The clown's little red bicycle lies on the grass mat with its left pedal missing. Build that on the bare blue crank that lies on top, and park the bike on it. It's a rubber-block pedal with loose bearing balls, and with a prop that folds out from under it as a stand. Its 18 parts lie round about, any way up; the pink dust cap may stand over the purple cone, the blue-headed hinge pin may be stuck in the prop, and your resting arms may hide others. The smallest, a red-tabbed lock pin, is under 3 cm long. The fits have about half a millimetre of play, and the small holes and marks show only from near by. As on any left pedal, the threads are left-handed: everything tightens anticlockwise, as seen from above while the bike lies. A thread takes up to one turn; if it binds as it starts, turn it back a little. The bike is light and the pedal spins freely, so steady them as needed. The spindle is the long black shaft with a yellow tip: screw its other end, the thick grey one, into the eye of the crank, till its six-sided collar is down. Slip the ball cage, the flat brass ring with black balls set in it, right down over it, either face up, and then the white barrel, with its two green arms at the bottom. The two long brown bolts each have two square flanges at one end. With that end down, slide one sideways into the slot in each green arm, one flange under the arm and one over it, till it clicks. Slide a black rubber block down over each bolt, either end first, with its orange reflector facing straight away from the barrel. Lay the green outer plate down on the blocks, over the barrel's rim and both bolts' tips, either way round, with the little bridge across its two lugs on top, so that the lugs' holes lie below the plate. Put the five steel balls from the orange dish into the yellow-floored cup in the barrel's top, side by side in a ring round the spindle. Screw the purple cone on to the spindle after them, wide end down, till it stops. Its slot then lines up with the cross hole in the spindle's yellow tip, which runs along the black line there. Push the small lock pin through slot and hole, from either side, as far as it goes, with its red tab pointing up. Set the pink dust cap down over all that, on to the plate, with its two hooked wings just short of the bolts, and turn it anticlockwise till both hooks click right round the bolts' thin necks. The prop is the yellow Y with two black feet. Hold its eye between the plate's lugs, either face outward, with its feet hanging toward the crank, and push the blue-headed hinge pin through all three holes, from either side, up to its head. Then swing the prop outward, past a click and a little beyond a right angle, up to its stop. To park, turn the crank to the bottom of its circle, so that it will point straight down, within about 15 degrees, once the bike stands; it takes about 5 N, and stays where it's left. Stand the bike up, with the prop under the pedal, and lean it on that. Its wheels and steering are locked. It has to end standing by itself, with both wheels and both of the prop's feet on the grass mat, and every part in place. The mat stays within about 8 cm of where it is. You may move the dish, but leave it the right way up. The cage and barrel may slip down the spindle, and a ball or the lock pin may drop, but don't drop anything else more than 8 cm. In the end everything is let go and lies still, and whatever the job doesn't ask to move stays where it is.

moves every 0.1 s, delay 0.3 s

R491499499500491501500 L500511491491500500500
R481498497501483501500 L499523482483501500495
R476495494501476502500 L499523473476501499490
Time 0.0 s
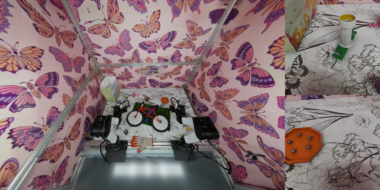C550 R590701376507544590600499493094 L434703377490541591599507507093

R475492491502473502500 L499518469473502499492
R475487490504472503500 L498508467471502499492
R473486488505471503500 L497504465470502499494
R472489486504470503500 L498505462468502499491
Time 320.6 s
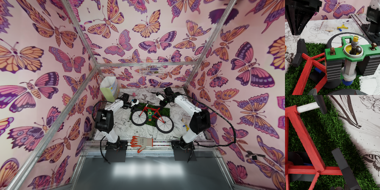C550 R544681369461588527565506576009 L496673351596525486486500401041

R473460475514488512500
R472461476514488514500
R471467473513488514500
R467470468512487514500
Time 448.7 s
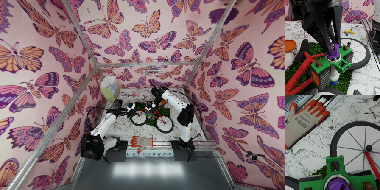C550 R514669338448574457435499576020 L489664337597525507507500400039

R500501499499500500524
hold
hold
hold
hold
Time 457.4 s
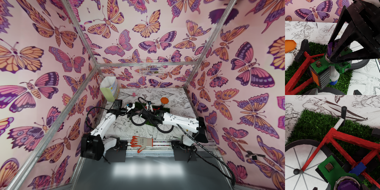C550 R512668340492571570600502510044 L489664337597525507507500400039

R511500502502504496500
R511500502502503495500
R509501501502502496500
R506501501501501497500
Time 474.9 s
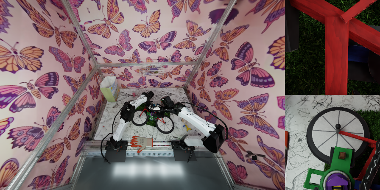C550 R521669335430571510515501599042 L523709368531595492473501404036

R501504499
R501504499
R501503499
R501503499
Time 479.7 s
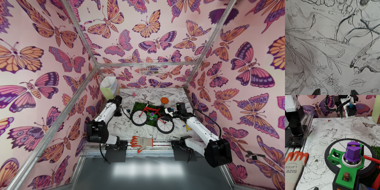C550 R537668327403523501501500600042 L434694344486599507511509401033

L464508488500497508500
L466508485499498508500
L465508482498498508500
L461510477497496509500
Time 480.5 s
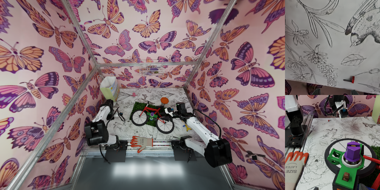C550 R537668327403523501501500600042 L412701336473596499520505402033

L482503484498499505500
L486503486499499505500
L488503487499499504500
L490502487499499504500
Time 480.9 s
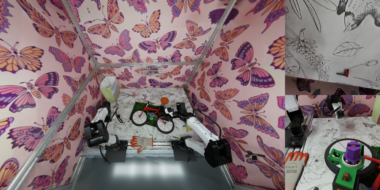C550 R537668327403523501501500600042 L406703332469595495523503403033

L490501489499499504500
L491501489499499503500
L491502488499499503500
L493502489499499503500
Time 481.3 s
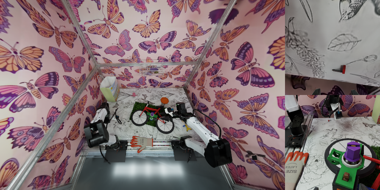C550 R537668327403523501501500600042 L402705330467594493524501403033

L496501491
L497500493
L498500494
L498500494
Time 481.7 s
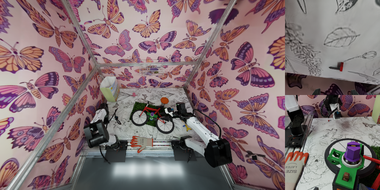C550 R537668327403523501501500600042 L400705328466594491525500403033

L498500493
L499500494
L499499497
hold
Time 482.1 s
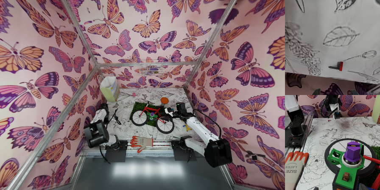C550 R537668327403523501501500600042 L400705327465593491525500403033

hold
hold
hold
L495504502502502501500
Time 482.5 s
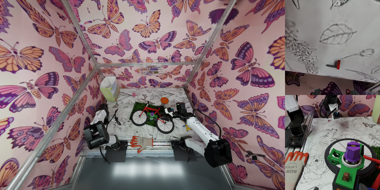C550 R537668327403523501501500600042 L400705326464593491525501403033

L490508506503503502500
L486514503502503502500
L484518501501503503500
L485522496500502502500
L488523495498501501500
L491518497
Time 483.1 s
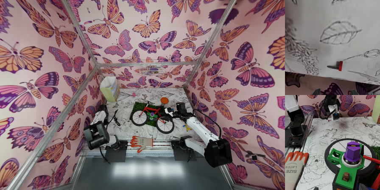C550 R537668327403523501501500600042 L398707326463593493524503403033

L492515500499501500500
L494513500
L495513500499500499500
L498511500
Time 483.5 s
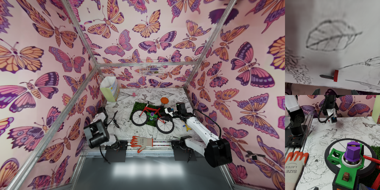C550 R537668327403523501501500600042 L394714323462592492524502403033

L498510500
L499511499
L498512499
L499512499
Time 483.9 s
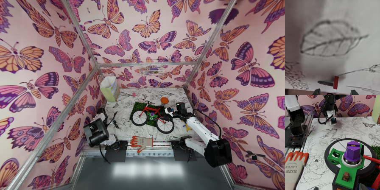C550 R537668327403523501501500600042 L392716323461592492524501403033

L499509500
L500506501
L501505501
L501505501
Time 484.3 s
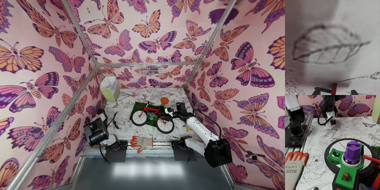C550 R537668327403523501501500600042 L391719322461592491524501403033

L502505501
L502505500498500498500
L502504500
L501502501
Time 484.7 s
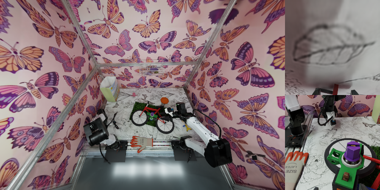C550 R537668327403523501501500600042 L391719322461592492524502403033

hold
hold
hold
hold
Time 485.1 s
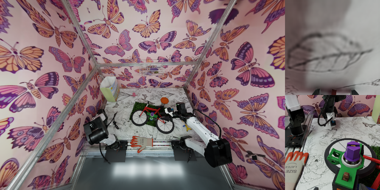C550 R537668327403523501501500600042 L391720322462592490524500403033

hold
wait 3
L501500500500500499468
L501499500500500499468
L501499500500500499486
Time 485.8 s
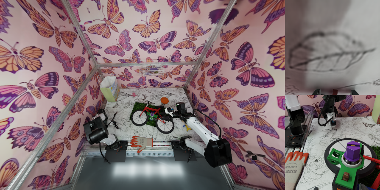C550 R537668327403523501501500600042 L391720322462592490524500403033

hold
hold
hold
hold
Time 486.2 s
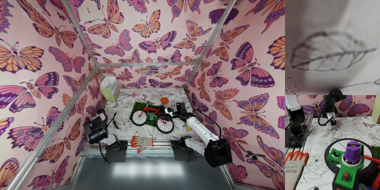C550 R537668327403523501501500600042 L391720322462592490524500403003

hold
hold
hold
L503496497499500499498
L507491493497500497498
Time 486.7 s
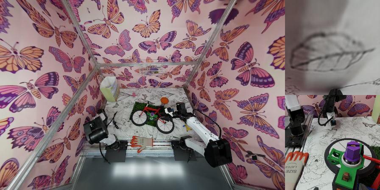C550 R537668327403523501501500600042 L391720322463592490524499403003

L513483506503499495498
L517475520511498494498
L520474533517497494498
L524477538519498493498
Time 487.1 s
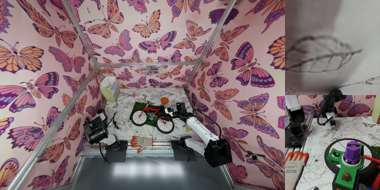C550 R537668327403523501501500600042 L393719321465593488524496403003

L526483537518498492498
L529485535517498491498
L531484535517499490498
L532482536517499489498
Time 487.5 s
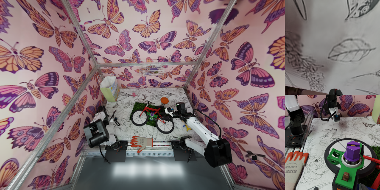C550 R537668327403523501501500600042 L397713329470595499524507403003

L533480535516499488498
L535479534516499488498
L537479532515500487498
L539477529515500486498
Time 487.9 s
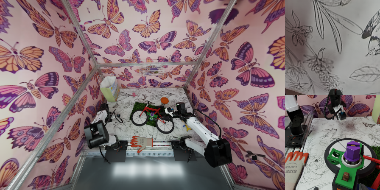C550 R537668327403523501501500600042 L407710338480597513524517404003

L540476527514500485498
L541475527514501485498
L529480521511500489498
L530479518510500488498
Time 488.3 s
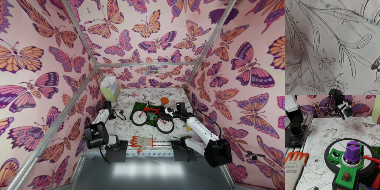C550 R537668328403523501501500600042 L418706346493597524524525406003

L533476518510501487498
L540472520511502485498
L532475517510502488498
L532475514509502488498
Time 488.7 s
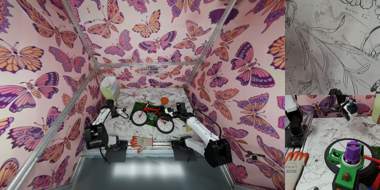C550 R537668328403523501501500600042 L430701351507595530526528408003

L534474512509502486498
L541470513509503484498
L532474512509502487498
L533472510508502487498
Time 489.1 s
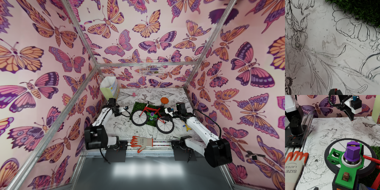C550 R537668328403523501501500600042 L440697354519592534526529408003

L535471507507503486498
L542466507508504484498
L533471507507504486498
L540466502506505483498
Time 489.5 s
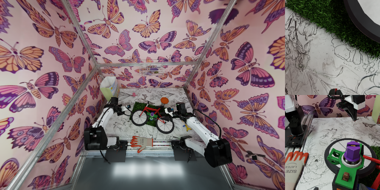C550 R537668328403523501501500600042 L451692355531588536527529408003

L549461499505507480498
L558452492504509477498
L564447486503511474498
L560447480500511474498
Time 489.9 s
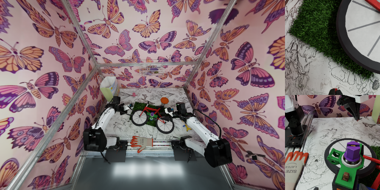C550 R537668328403523501501500600042 L461686354544583535525526407003

L557447476498512474498
L554447470496513475498
L551447467495514475498
L545451468496513477498
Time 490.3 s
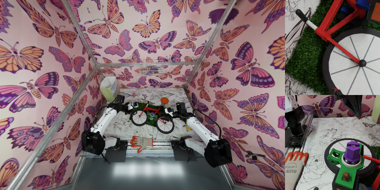C550 R537668328403523501501500600042 L480675349564572528519520404003

L540455471497512479498
L535460477499510482498
L536468481502510483498
L537474483504510484498
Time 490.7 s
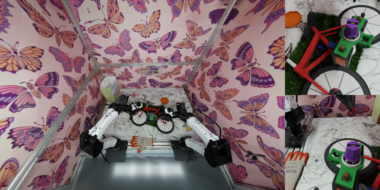C550 R537668328403523501501500600042 L495664338580559512509509401003

L535485484504509485498
L532497483502508488498
L528505485501507489498
L527506488502507490498
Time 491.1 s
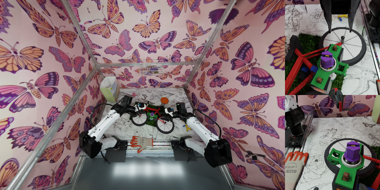C550 R537668328403523501501500600042 L505659330587549501499504400003

L520501495503505491498
L518501497503504492498
L515502497502503493498
L514506495502503493498
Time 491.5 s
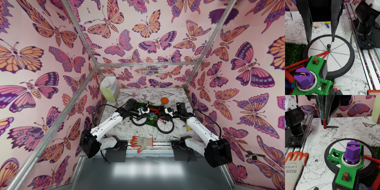C550 R537668328403523501501500600042 L513663324589545491491500400003

L513505496502503494498
L510501503503502494498
L509496508504502495498
L507495510504502495498
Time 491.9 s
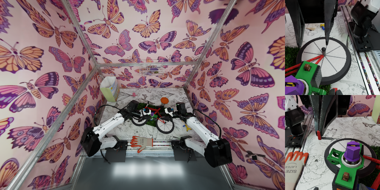C550 R537668328403523501501500600042 L516666322590543488488498401003

L507494511504502495498
L507490513505502494498
L506487513506501494498
L505486511507501494498
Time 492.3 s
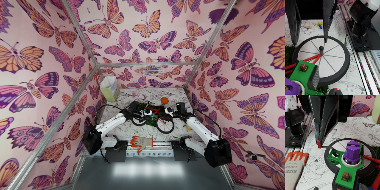C550 R537668328403523501501500600042 L518670322589543485487494401003

L505486508508501494498
L504487507507501494498
L504487507507501494498
L504487507507501494498
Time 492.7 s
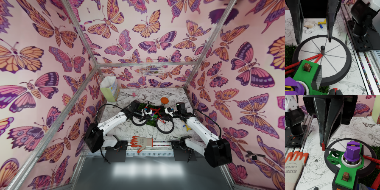C550 R537668328403523501501500600042 L518670323589543485487493401003

L504489506507501495498
L503491504505501496498
L502495503503501498498
L501498501
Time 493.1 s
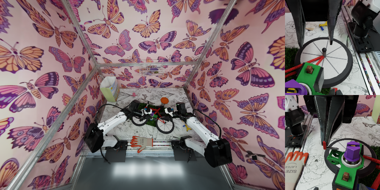C550 R537668328403523501501500600042 L519669324590541486486496401003

hold
hold
L500502499
L500502499
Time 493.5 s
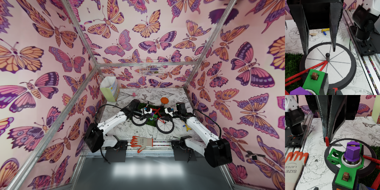C550 R537668328403523501501500600042 L519667325591539486485500401003

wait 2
L500501501
L500501503
L500502505
L500501507
L499502506
L499501505
L499502502
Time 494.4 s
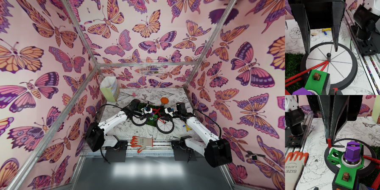C550 R537668328403523501501500600042 L520667326591539486485500401003

L499502501
hold
hold
hold
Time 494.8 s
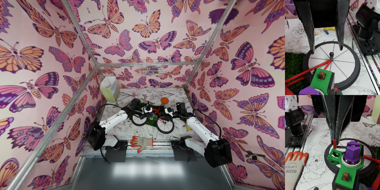C550 R537668328403523501501500600042 L520668328591539487485500401003

hold
L500501501
hold
L500500502499499500498
L500499503
L500500504
L501500504
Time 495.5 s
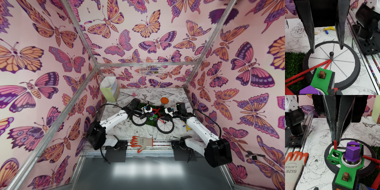C550 R537668328403523501501500600042 L520668328591539486485500401003

L501500503
L500500502
L500500502
L500500502
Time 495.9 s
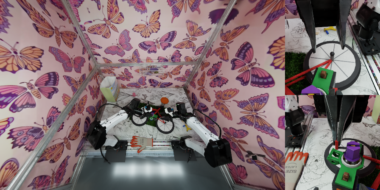C550 R537668328403523501501500600042 L520668329591539486485500401003

L500500502
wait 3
L501500503
L501500505
L501500505
L500500503
hold
hold
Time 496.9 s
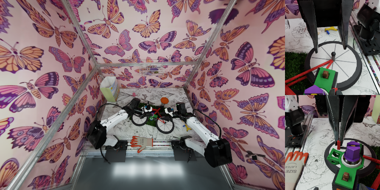C550 R537668328403523501501500600042 L520668330591539486485500401003

hold
L500500500500500499514
L500500500500500499507
hold
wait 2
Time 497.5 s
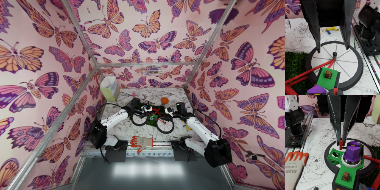C550 R537668328403523501501500600042 L520668330591538487486500401009

hold
hold
L500502499
L500502499
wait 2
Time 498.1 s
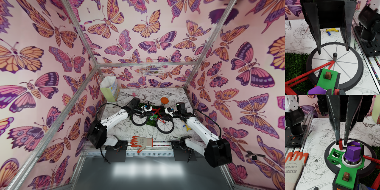C550 R537668328403523501501500600042 L520668331592538487486500401009

hold
hold
L500499499
L501497498
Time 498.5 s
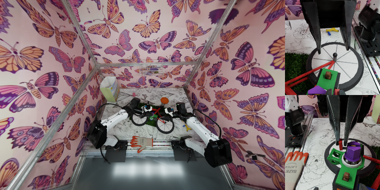C550 R537668328403523501501500600042 L520668331592538487486500401009

L502496497
L503494497
L502494498
L501494499
L501494499
L501494499
L501494499
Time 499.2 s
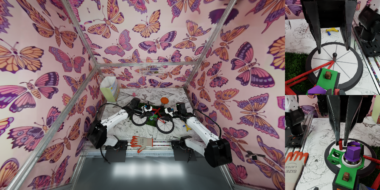C550 R537668328403523501501500600042 L520668330592538487486499401009

L501494499
L501494500
L501494500
L500494500
L500496500
L500498500
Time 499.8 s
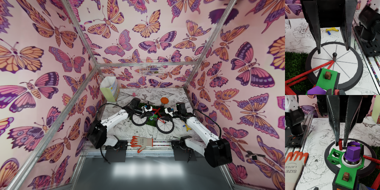C550 R537668328403523501501500600042 L520668330592538487486499401009

hold
hold
hold
L500500500500501500491
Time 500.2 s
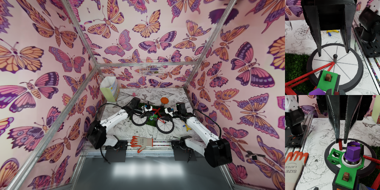C550 R537668328403523501501500600042 L520667330592538488487500401009

L500500500500501500491
hold
hold
hold
hold
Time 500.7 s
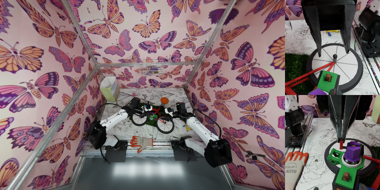C550 R537668328403523501501500600042 L520666330592538487487500401003

hold
hold
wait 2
L500501502
L500501504500500500498
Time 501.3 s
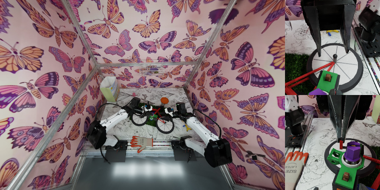C550 R537668328403523501501500600042 L520666330592538487486500401003

L500501506
L500500508
L500500507
L499500505
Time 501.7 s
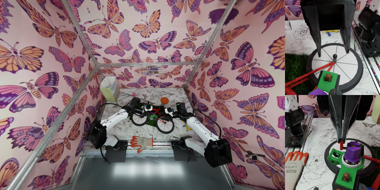C550 R537668328403523501501500600042 L521666330591538487486500401003

L499500505
L499500505
L500500504
L500500504
